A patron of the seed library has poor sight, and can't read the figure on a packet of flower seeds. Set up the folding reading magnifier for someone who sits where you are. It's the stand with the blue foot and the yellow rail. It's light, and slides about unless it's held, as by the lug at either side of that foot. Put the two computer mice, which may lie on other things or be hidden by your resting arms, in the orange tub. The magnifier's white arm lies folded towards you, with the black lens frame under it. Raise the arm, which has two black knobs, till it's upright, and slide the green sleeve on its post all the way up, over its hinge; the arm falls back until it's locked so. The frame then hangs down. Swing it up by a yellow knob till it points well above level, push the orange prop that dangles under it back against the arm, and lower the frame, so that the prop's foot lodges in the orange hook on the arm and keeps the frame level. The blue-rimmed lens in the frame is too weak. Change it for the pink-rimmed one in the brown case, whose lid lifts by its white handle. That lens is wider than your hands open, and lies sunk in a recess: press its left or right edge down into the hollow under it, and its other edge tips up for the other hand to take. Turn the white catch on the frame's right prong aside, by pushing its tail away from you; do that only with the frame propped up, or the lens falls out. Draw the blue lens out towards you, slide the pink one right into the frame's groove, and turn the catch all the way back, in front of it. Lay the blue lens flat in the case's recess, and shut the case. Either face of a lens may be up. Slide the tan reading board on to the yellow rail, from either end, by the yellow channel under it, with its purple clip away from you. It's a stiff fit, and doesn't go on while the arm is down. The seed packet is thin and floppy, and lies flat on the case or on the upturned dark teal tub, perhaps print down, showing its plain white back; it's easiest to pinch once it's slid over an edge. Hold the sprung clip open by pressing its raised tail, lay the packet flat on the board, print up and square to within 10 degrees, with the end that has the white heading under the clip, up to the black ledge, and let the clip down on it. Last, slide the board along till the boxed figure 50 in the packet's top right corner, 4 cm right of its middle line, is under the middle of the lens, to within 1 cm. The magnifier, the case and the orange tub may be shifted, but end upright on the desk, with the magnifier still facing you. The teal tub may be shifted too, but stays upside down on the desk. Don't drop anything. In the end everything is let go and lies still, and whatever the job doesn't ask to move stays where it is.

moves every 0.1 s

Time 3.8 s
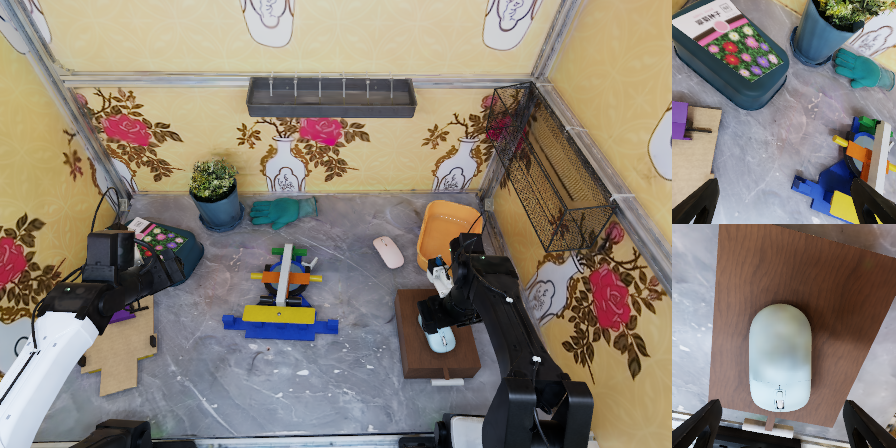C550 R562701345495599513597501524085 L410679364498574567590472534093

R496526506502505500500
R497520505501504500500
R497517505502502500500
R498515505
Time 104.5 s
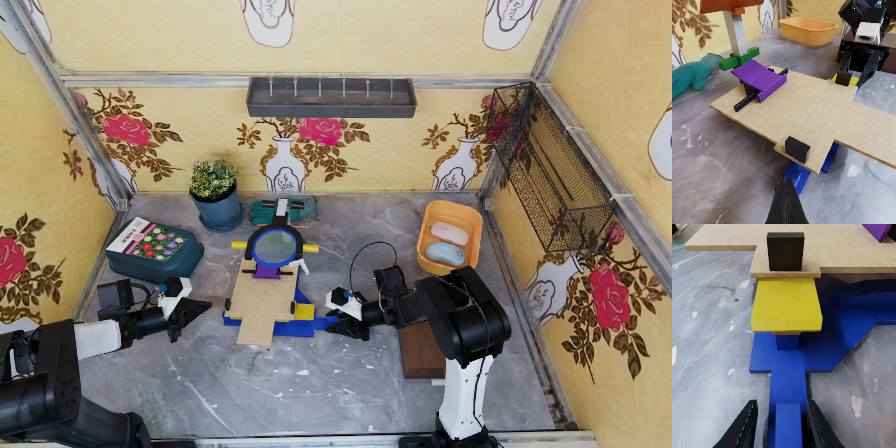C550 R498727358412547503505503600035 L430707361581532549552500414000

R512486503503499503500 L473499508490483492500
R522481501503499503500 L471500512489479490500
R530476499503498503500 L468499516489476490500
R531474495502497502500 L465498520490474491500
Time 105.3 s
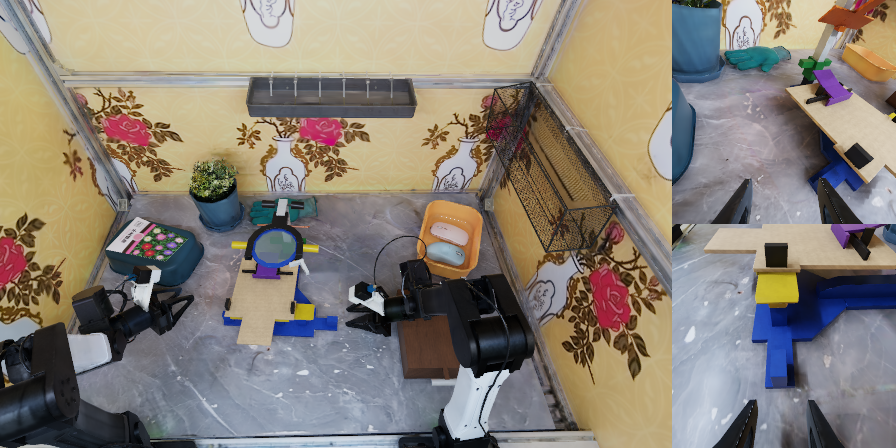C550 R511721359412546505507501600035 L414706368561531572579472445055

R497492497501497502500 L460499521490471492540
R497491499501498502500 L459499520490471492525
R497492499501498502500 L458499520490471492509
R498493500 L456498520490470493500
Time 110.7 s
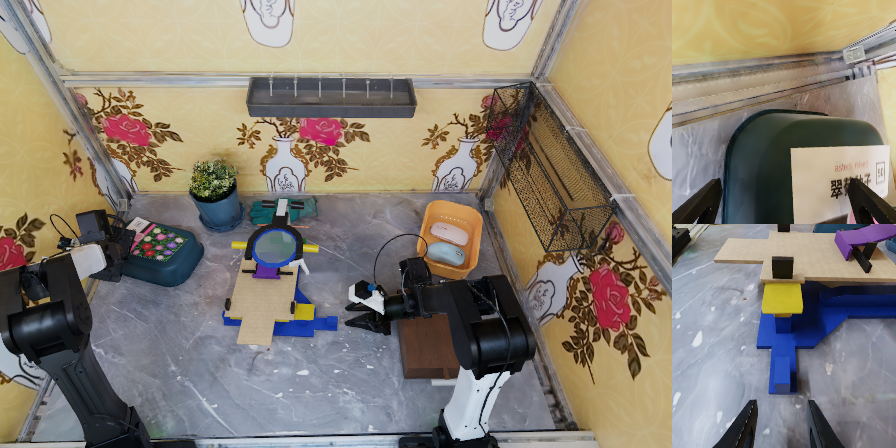C550 R510719358411544503504500600035 L358718404467576555523450583089

L503505501
L503504500
L502505495
L501505490
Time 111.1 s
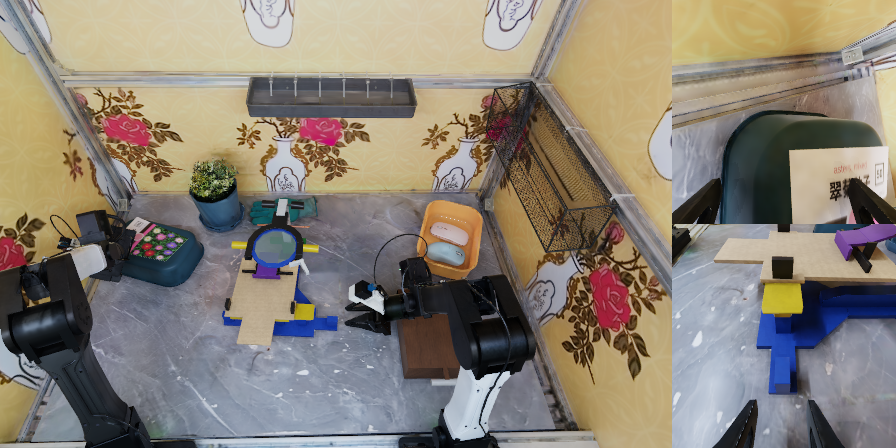C550 R510719358411544503504500600035 L358718404467576556523449583089

L500505486
L500502484
L499502479
L498502476498502500500
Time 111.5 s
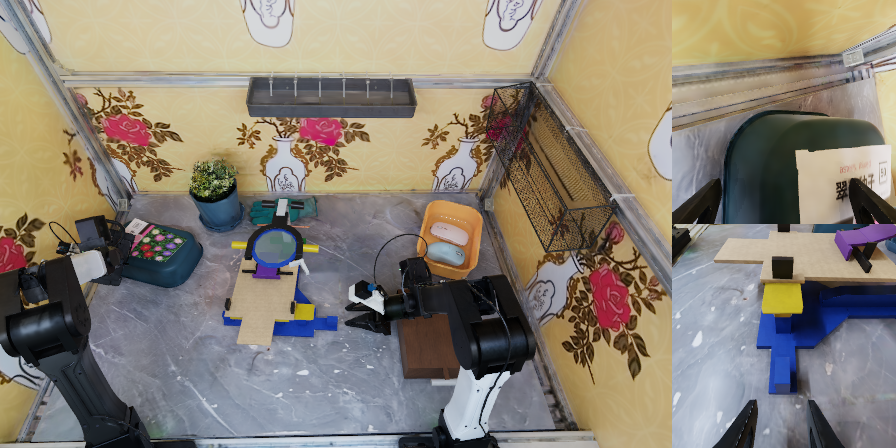C550 R510719358411544503504500600035 L357719401466574558523447582089

L498502475497502500500
L499502476497503500500
L500502476497503499500
L500502476497503499500
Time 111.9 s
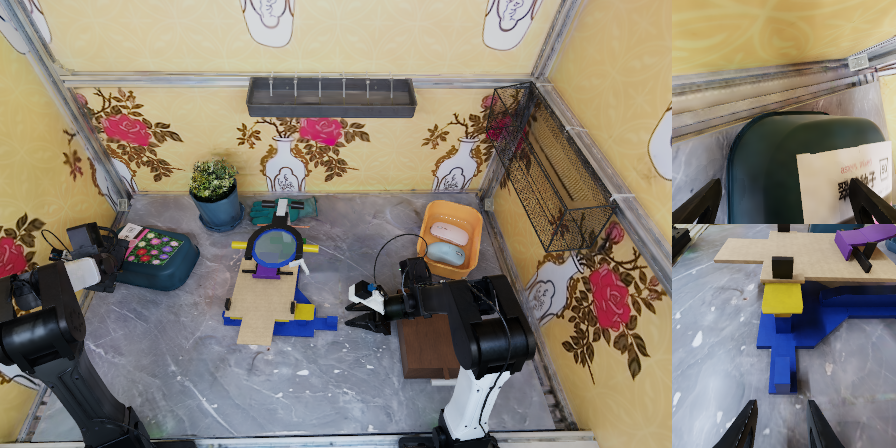C550 R510719358411544503504500600035 L355719397465574558523447582089

L502502481497503499500
L504501486497503499500
L506502490497503499500
L506501491497503499500
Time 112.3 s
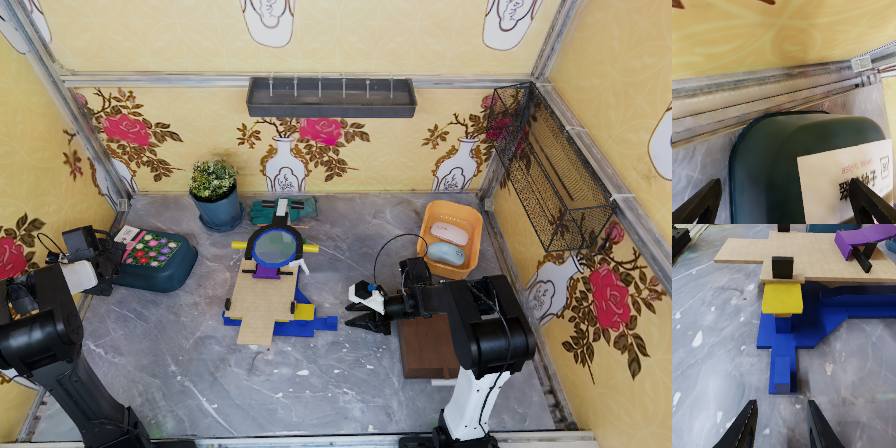C550 R510719358411544503504500600035 L354719395465574557523447582089

L506495491497503499500
L506489492497503499500
L506484494498502499500
L505479497
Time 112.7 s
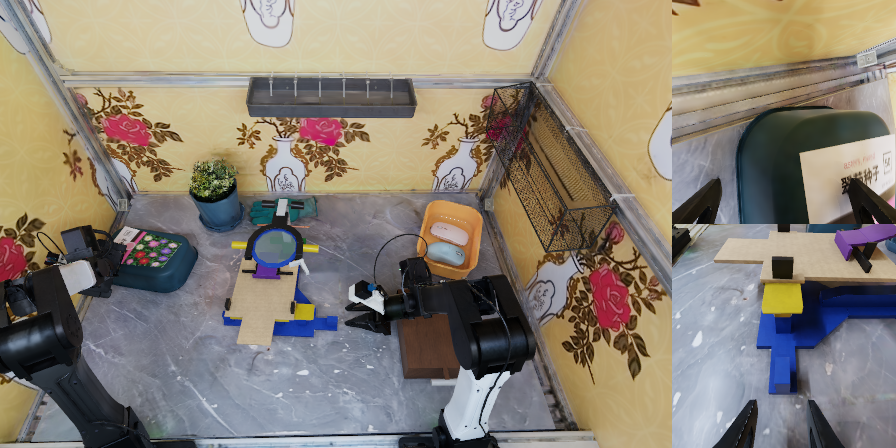C550 R510719358411544503504500600035 L355719392467577555523450584089

L503479500
L502480503
L501481505503502501500
L501483506503502501500
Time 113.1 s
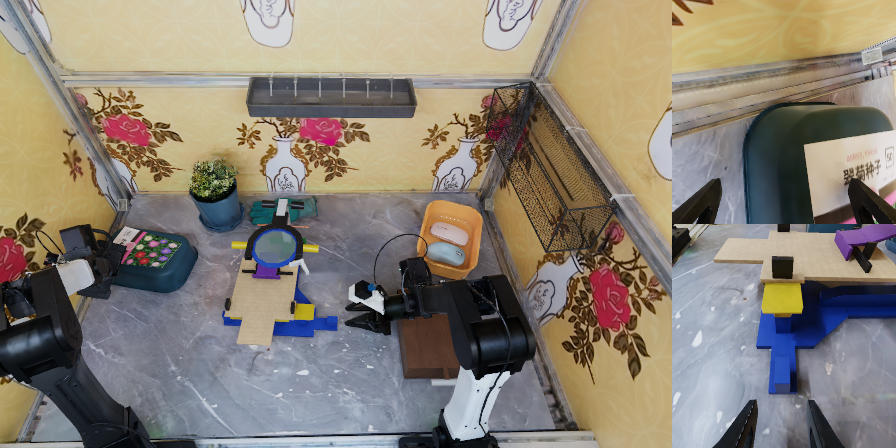C550 R510719359411545503504500600035 L356718391468578553523452585089

L500482507504502501500
L500481507504502502500
L500483507504501502500
L500488505503501501500
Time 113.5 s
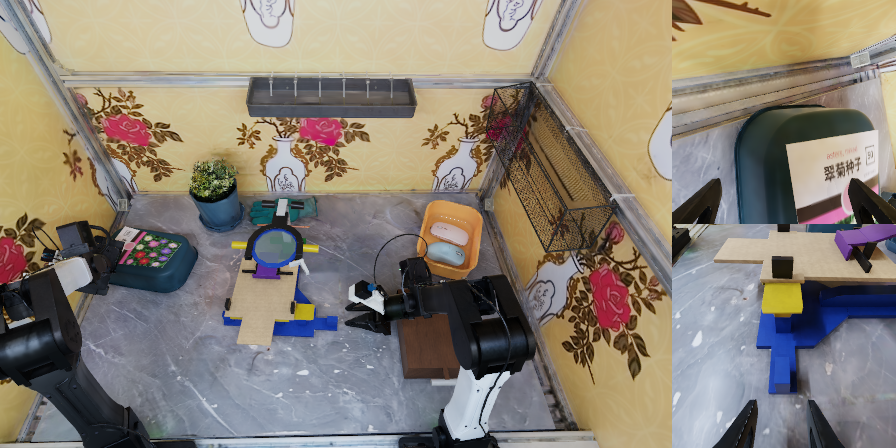C550 R510719359411545503504500600035 L356714393467576556524450583089

L501496502
hold
L501503500
L501502499
L500502499
L500502499
L500502499
L501502499
L501502499
L500502499
L500502499
L502505502503498498494
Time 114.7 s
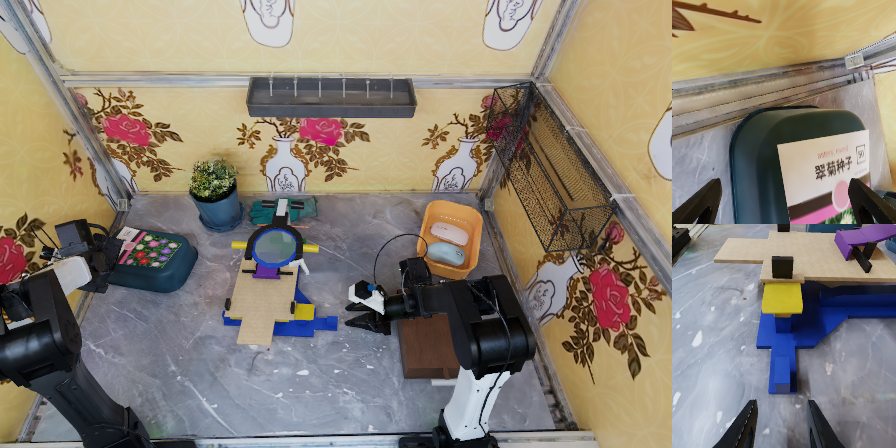C550 R510719359411545503504500600035 L356713393467576557524449582089

L504509505507496496494
L506512507510494493500
L506513509512493492500
L505513509510495494500
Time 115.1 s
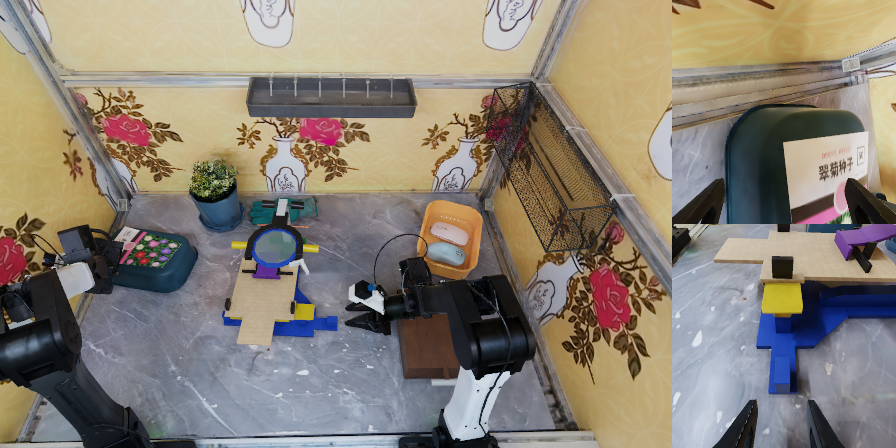C550 R510719359411545503504500600035 L357715394468573561518442579085

L503515508507496496500
L503518507503498497500
L503520505501499497500
L503518503
